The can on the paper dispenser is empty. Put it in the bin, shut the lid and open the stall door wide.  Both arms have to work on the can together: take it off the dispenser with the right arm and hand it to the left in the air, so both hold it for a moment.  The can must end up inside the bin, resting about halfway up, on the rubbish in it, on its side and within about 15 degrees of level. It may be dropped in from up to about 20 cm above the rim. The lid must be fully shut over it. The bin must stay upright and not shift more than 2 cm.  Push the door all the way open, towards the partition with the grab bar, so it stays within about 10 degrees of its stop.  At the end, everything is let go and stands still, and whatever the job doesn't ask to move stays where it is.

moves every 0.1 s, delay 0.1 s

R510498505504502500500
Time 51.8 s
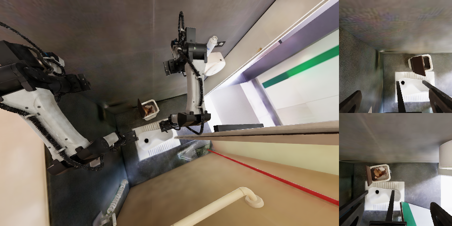C573 R525622347489590543596498529094 L411620310481586548594502534094

R519497510507504501500
R538493521515508501500
R550485530522509502500
R559477537530509503500
R562471544535508502500
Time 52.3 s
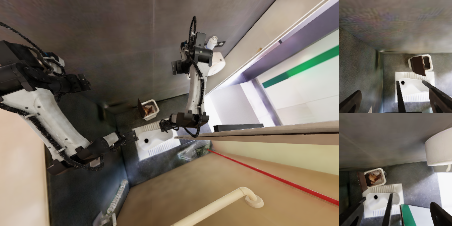C573 R540625352496586550599497514094 L411620310481586548594502534094

R563469548537508501500
R564465552539507500500
R565462553540507499500
R567461554540508498500
R563465552538508499500
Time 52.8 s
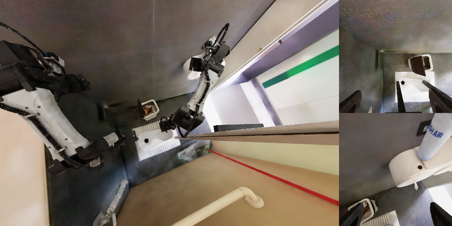C573 R569622367507564577600498492094 L411620310481586548594502534094

R560466549535508500500
R546465539530506499500
R535464530526504498500
R518468519520501498500
R509474511515500498500
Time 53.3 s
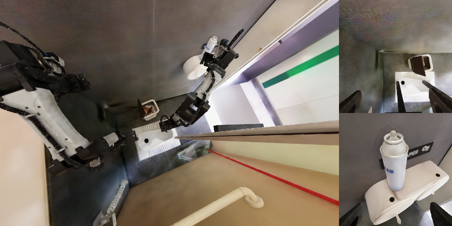C573 R589618382518539590598502480094 L411620310481586548594502534094

R504481507510499499500
R502486504507499499500
R501488503506498500500
R501489503505498500500
R501490503505499500500
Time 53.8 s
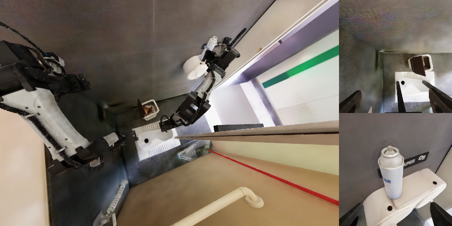C573 R590615383519533592598503479094 L411620310481586548594502534094

R502490503505499499500
R502490503505499499500
R502490503505499499500
R502490503505499499500
R502491503505499499500
R502493502504499500500
R501494502503499500500
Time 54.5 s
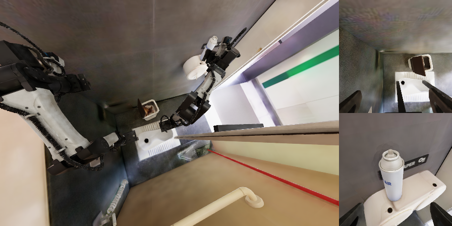C573 R590614384518531593598502480094 L411620310481586548594502534094

R501496501
R501496501
R501496501
R501496501
R501496501
R501496501
R501497501
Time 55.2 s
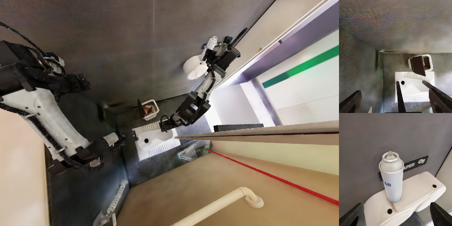C573 R590613384518530594598503480094 L411620310481586548594502534094

hold
hold
hold
R499500510
R498500519
R497501534
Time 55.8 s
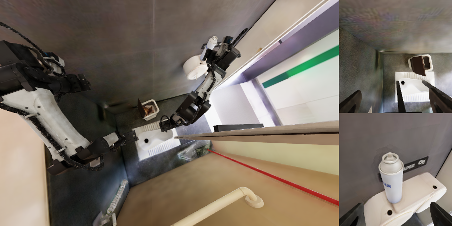C573 R591614385518530594598504481094 L411620310481586548594502534094

R497496545
R498490549503501497500
R502490547504502497500
R505490536504503497500
R505489528503504497500
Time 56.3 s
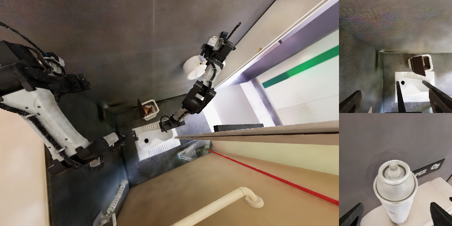C573 R590619401514533593598506483094 L411620310481586548594502534094

R502486517503503497500
R500483511504503496500
R498483506504502497500
R498485505503502497500
R497486505503501497500
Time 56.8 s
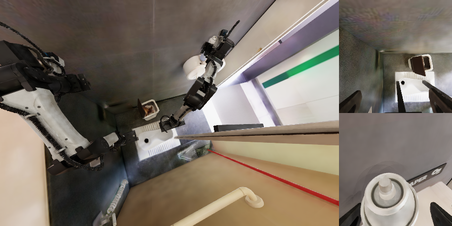C573 R592620406516532593598505482094 L411620310481586548594502534094

R497487505502501497500
R497487505502501497500
R497487505502501497500
R497487505502501497500
R497487505502501497500
R497489504
R499495502
hold
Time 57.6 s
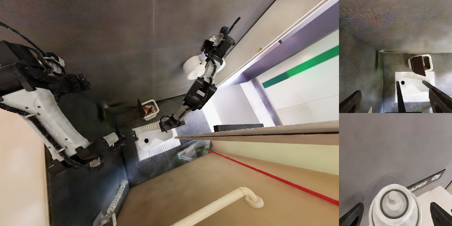C573 R591616407517529594598504481094 L411620310481586548594502534094

hold
hold
hold
R500501500500500500460
R500501500500500500460
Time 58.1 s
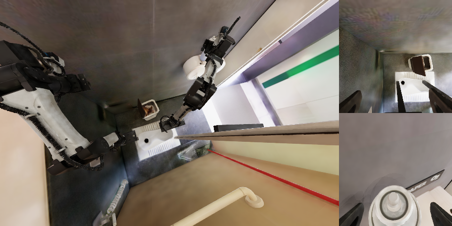C573 R591616407518529594598503481085 L411620310481586548594502534094

R500501500500500500460
R500501500500500500460
R500501500500500500460
R500501500500500500460
R500501500500500500460
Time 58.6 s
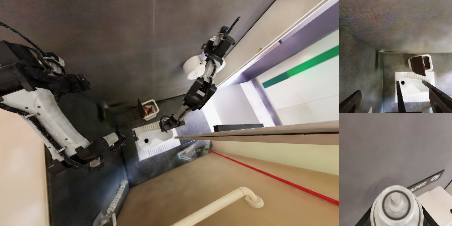C573 R591616407518529594598503481053 L411620310481586548594502534094

R500490497
R501479493
R485472480500494500490 L504503501502503499500
R469466467501488500490 L508506503504506499500
R446469453502480499490 L517510506509511498500
R426468441504474498490 L525508509514516498500
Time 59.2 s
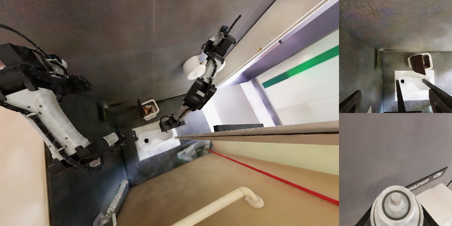C573 R586615403511534593599505486053 L412625309484587547595500532094

R415476437505470499490 L533507513520522497500
R414487440506468500490 L536506517524526497500
R412502446505467501490 L540508521526529496500
R411514449504466502490 L541508524528530496500
R413519451504466503490 L542506525529531496500
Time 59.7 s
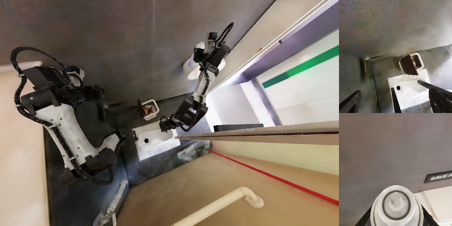C573 R561614384484532594599507515053 L423634311501579561599490511094

R415519451506466504490 L543504524530532496500
R417517452508467504490 L545502524531533496500
R418514453510467504490 L545501523532533496500
R420512453512467504490 L546500521532533496500
R423512453512468504490 L545499520532532496500
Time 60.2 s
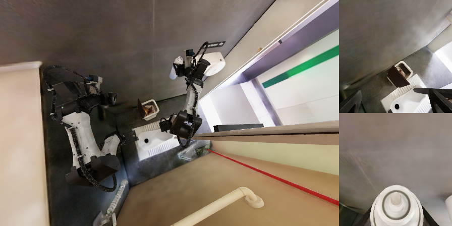C573 R529630367449532580586517549053 L437645316530561574595483475094

R425513453512469505490 L545498518533532496500
R426514453512469506490 L545499517533532496500
R427514454511470507490 L543501516531532495500
R429514454510471508490 L542502515531531495500
R436509458510474508490 L537498512529528496500
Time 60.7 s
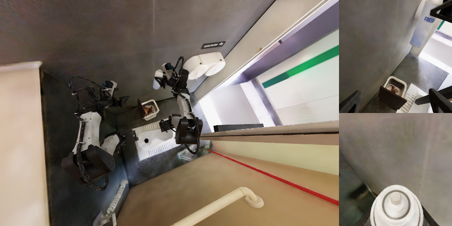C573 R499645350421526555560518578053 L453655322559537571580486441094

R443509463509476508490 L534495509528525496500
R459505474508483508490 L526489507525520497500
R470500482507488507490 L521488504521517497500
R485491490508494506490 L514486501516512498500
R494486495507497505490 L510487498511509498500
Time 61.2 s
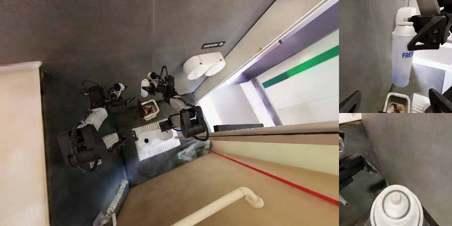C573 R478653337407520532536519592053 L463658326575520563564499423094

R500488497505499504490 L507490496506507498500
R501492496503499503490 L507494495503506498500
R501494496502499503490 L506496495502505497500
R501495496502499502490 L506496495501505497500
R501495495502499502490 L506497495501505498500
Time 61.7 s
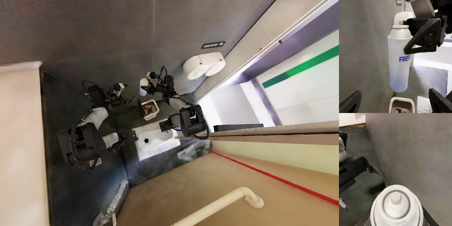C573 R477651338407517532534516593053 L463656327577516562562505422094

R501496495 L506498494500505497500
R501496495 L506498494500505497500
R501496495 L506498495500504497500
R501496495 L506498495500504498500
R501496495 L506498495500504498500
R501496496 L506498495500504498500
R501495496 L506498495500504498500
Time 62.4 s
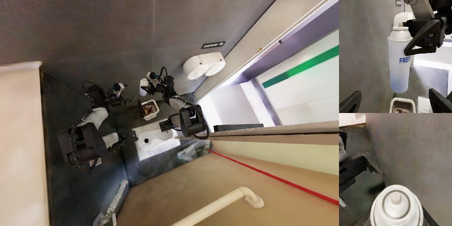C573 R477652337407517532534516593053 L463656327577516562562505421094

R500494497 L506498495500504498500
R500494497 L506498495500504498500
R500494497 L506498495500504498500
R500495497 L505498495500504498500
R500495497 L503499496500503498500
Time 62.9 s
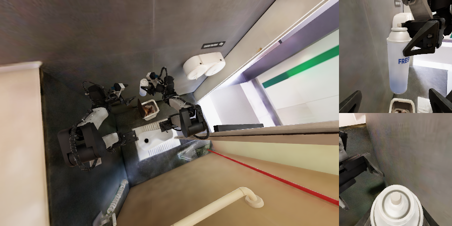C573 R477652337407517532534516592053 L464655326578515560560505420094

R500495497 L502500497
R500495497 L501500498
R500495497
R500496497
R500497498
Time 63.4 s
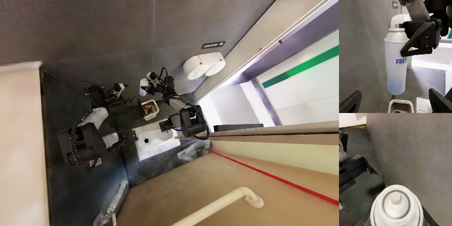C573 R477651337407516532534515593053 L465655326579514559559505419094

R500498498
R500498498
R500499498 L508503504
R500499498 L515505509
R500499498 L526509518
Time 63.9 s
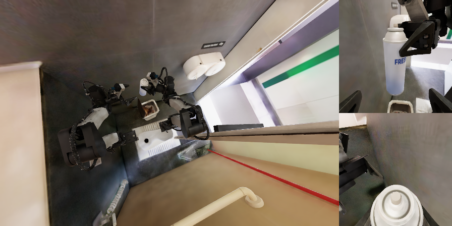C573 R477651337407516532534515593053 L466655325581514557557504418094

R500498498 L530509527501497501500
R500499498 L530508532503495502500
R500499498 L527505535504493502500
R500499498 L519499533506492502500
R500498498 L512493532507492502500
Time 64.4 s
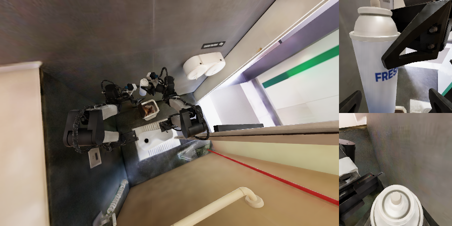C573 R478651337407516532534515593053 L481663330584516552553500415094

R500498498 L505487527508493501500
R500498499 L499486522507493501500
L496487519506494501500
L496488516505495501500
L497488516505495501500
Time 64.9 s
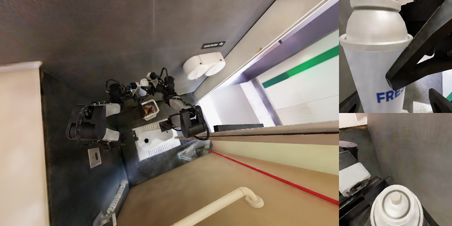C573 R478651337406515532534515593053 L484664333582516554555502416094

L497489515505495501500
L497489515505495501500
L497489514505496501500
L497489514505496501500
L497489514505496501500
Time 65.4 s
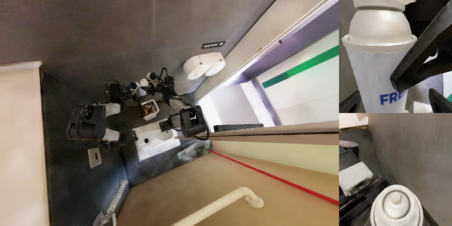C573 R477650336406515531533515593053 L484664334582516555556502417094

L497489514505496501500
L498489514505496501500
L497489514505496501500
L498490512505497501500
L498492509504497500500
L498492509504497500500
L498493509503497500500
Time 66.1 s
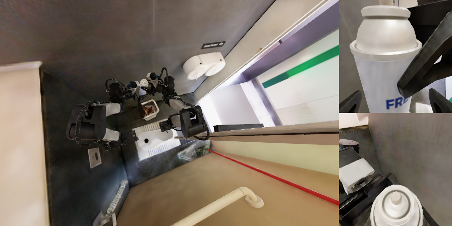C573 R477650336406515531533515593053 L484663335581515556556504418094

L498494508503498501500
L498495508502498501500
L498495508502498501500
L499495508502498501500
L498495508502498501500
L498495508502498501500
L498495508502498501500
L498496508502498501500
L498496507502498501460
L498497506501498501460
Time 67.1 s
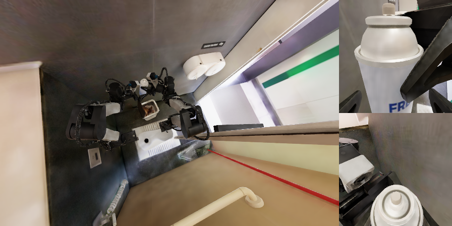C573 R477650336406515531533515593053 L484661336581514557557505418085

L498499505501498501460
L499499504501499500460
L500499502501499500460
L500499502501499500460
L500499502501499500460
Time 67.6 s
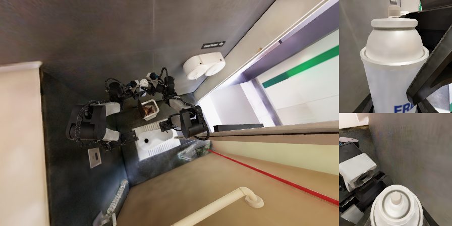C573 R477650336406515531533515593053 L483661337580514558558505419052

L500499502
L500499502
L500499502
L500499502
L500499502
L500499502
hold
R500500500500500500540
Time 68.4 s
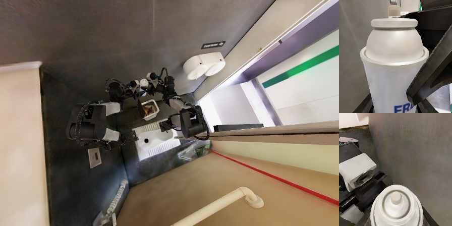C573 R477650336406515531533515593053 L483661337580514558558506419052

R500500500500500500540
R500500500499500500535
R500505499 L500496500
R501509498496500499500 L500495500
R501510498496500499500 L500496500
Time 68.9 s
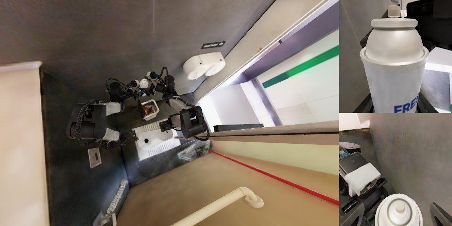C573 R477648337406513531533512594093 L483662338579515559559505419052

R501510498496500499500 L500496500
R500511497495500499500 L500496500
R511511494494500498500 L500496500
R522510491494500498500 L500496500
R543512494493505497500 L502503500498500503490
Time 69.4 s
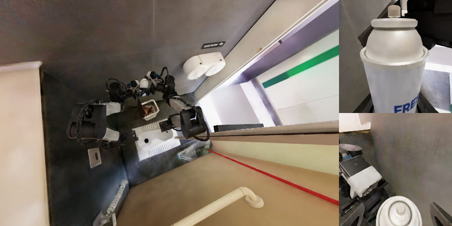C573 R478645337406510532533510594093 L483662338579515559559505419052

R556519496490508496500 L503511502495498506490
R560532514486519494500 L506527504488496513490
R557541530482528494500 L508538507484493519490
R556545541481536495500 L508549509479491525490
R561544550482542494500 L507560508475489528490
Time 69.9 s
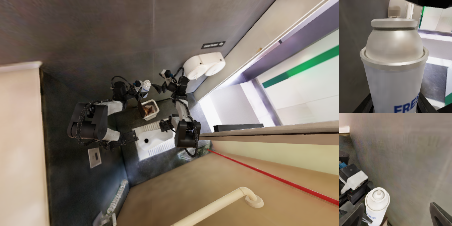C573 R500643345417511555556506583093 L487669338575530559561501421052

R572543548482547495500 L504569507471488531490
R582540543483549496500 L501577504469487533490
R589534536486550497500 L498577501468486533490
R592533531486550498500 L497573500469486533490
R595530521488550499500 L496570499469485533490
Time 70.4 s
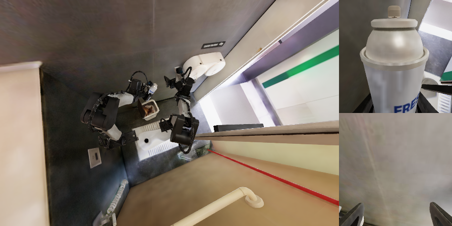C573 R528650362459523589591509540093 L493693342551570549569500428052

R597524513491551498500 L495568497469485533490
R599520500493551498500 L493569494468485533490
R599518491494550498500 L490570490467485533490
R599517482494551498500 L484576483468486532490
R598517476494551498500 L478580476469487530490
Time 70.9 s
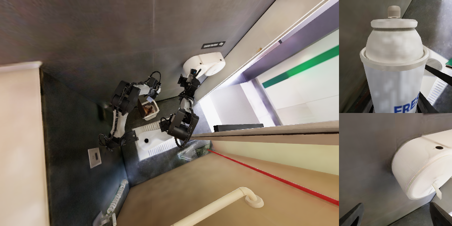C573 R563655366517529594598506480093 L499718349518594529579504438052

R592515464495551498500 L471581469473489526490
R589513453496551498500 L467578467476491523490
R584511443497551498500 L466572466481494519490
R581511438497551498500 L468568470485496515490
R573511430497552498500 L468562473488498512490
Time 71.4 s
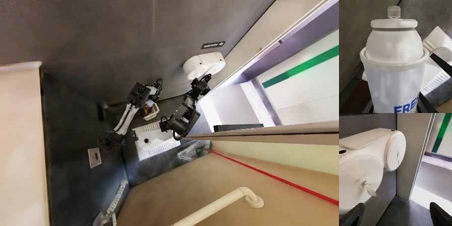C573 R597656353569528567569502428093 L496750346496600508584508446052

R565509424498552497500 L469559477491499509490
R555507415498553496500 L474547481493499507490
R548506410498553496500 L475537485494499506490
R538505406498553496500 L479520490495500506490
R531505405498553496500 L483509492496500506490
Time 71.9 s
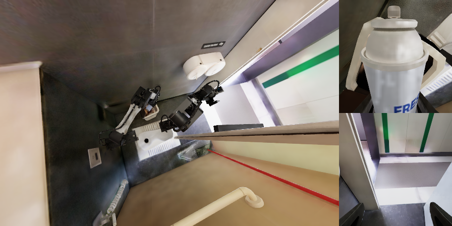C573 R621654326596523515515500401093 L491770341492600503584508447052

R516505404497553496500 L484503491495501506490
R505505404497553495500 L484503488494501506490
R495505410496550496500 L483503486494501506490
R491507416496547497500 L483504485493501506490
R490508433496538499500 L482504485493501507490
